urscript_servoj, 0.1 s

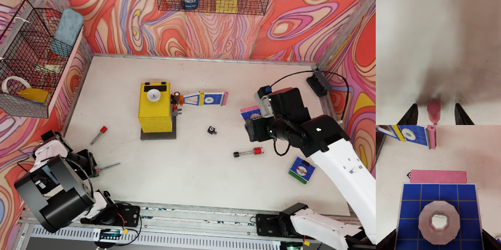R joints 28 67 70 -58 5 7, 269 -174 232, 54 19 -82, 34 -94 0, 78. L joints 43 77 36 -52 12 -72, 152 398 15, 10 -18 -98, 90 43 1, 41. Camera -87 24 853, 48 3 -88, 6 -100 0
servoj([0.4945, 1.1723, 1.2301, -1.0179, 0.0800, 0.1263]) # right
rq_move(38) # right
servoj([0.7493, 1.3510, 0.6334, -0.8992, 0.2122, -1.2574]) # left
rq_move(139) # left

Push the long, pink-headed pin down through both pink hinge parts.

rq_move(155) # right
servoj([0.7474, 1.3558, 0.6376, -0.9078, 0.2072, -1.2584]) # left
rq_move(255) # left
